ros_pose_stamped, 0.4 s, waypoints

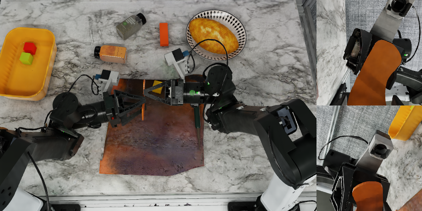R 306 13 172, 4 100 -2, 39 -3 -92, 30. L 274 33 167, 22 -98 0, 2 0 100, 47. Camera 4 3 863, 36 -2 -93, -1 -100 2
right_pose: {position: {x: 0.3057, y: 0.0130, z: 0.1725}, orientation: {x: -0.701, y: -0.130, z: -0.154, w: 0.684}}
right_gripper: {position: 0.0295}
left_pose: {position: {x: 0.2741, y: 0.0328, z: 0.1674}, orientation: {x: 0.703, y: 0.084, z: 0.070, w: 0.703}}
left_gripper: {position: 0.0470}

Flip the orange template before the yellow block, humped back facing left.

right_pose: {position: {x: 0.3051, y: 0.0129, z: 0.1751}, orientation: {x: -0.697, y: -0.137, z: -0.155, w: 0.686}}
right_gripper: {position: 0.0459}
left_pose: {position: {x: 0.2733, y: 0.0340, z: 0.1657}, orientation: {x: 0.704, y: 0.086, z: 0.068, w: 0.702}}
left_gripper: {position: 0.0034}
